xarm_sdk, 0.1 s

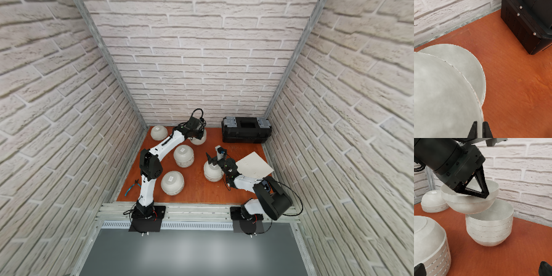R 340 -94 196, 85 53 -2, 53 -85 0, 93. L 492 -1 204, 61 -33 -72, -48 -88 -1, 4. Camera -112 -50 877, 64 0 -77, 1 -100 1
right.set_servo_cartesian([339.9, -93.5, 195.9, 175.9, -88.8, 36.2])
right.set_gripper_position(850)
left.set_servo_cartesian([491.5, -0.8, 203.6, -179.4, -43.6, -29.1])
left.set_gripper_position(34)

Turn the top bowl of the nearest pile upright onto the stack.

right.set_servo_cartesian([339.9, -93.2, 195.9, 179.6, -88.7, 32.5])
left.set_servo_cartesian([493.4, -2.1, 207.6, -180.1, -44.7, -28.8])
left.set_gripper_position(0)
